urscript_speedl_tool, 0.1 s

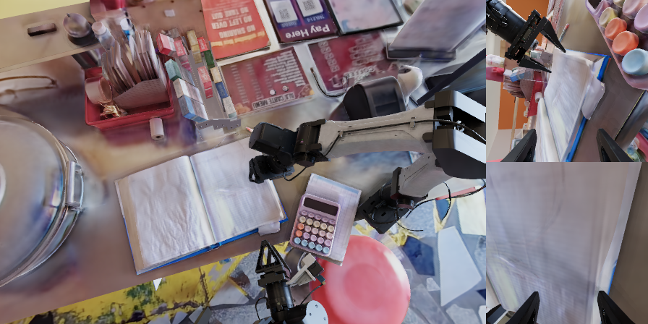R 44 731 187, -38 92 -11, 86 40 31, 60. L 60 712 -10, -17 29 94, 34 92 -22, 61. Camera 910, -1 95 30, 100 1 0

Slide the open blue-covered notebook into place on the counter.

speedl(in_tool([-0.010, 0.009, -0.029, -0.03, -0.05, 0.02]), a=5) # right
rq_move(93) # right
speedl(in_tool([0.000, 0.000, 0.000, 0.00, 0.00, 0.00]), a=5) # left
rq_move(89) # left
